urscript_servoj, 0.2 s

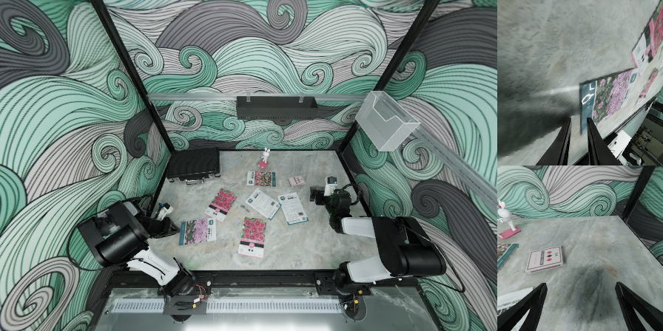R joints -1 90 22 44 1 1, 386 -314 80, 91 -4 -41, -5 -100 1, 90. L joints 46 103 54 -63 26 42, 196 400 21, 8 -54 -84, 12 -83 54, 20. Camera -55 60 795, 64 0 -77, 0 -100 0
servoj([-0.0243, 1.5774, 0.3855, 0.7605, 0.0241, 0.0191]) # right
rq_move(0) # right
servoj([0.8046, 1.7890, 0.9411, -1.0909, 0.4471, 0.7305]) # left
rq_move(198) # left

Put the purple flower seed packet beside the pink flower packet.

servoj([0.7943, 1.7953, 0.9151, -1.0563, 0.4473, 0.7121]) # left
rq_move(200) # left
